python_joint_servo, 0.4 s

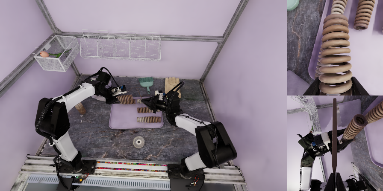R joints 20 87 40 35 -50 90, 334 -51 211, 35 93 -14, -20 -7 -98, 5. L joints -17 104 82 -43 18 52, 396 128 130, 27 -41 -87, -94 -32 -14, 46. Camera -107 -62 824, 62 1 -79, 4 -100 1
right.servo_j([0.346, 1.516, 0.699, 0.606, -0.866, 1.567])
right.gripper.move(0.005)
left.servo_j([-0.300, 1.812, 1.426, -0.758, 0.314, 0.912])
left.gripper.move(0.046)

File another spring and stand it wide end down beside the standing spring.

right.servo_j([0.369, 1.526, 0.731, 0.610, -0.849, 1.574])
right.gripper.move(0.000)
left.servo_j([-0.303, 1.758, 1.481, -0.777, 0.292, 0.860])
left.gripper.move(0.000)
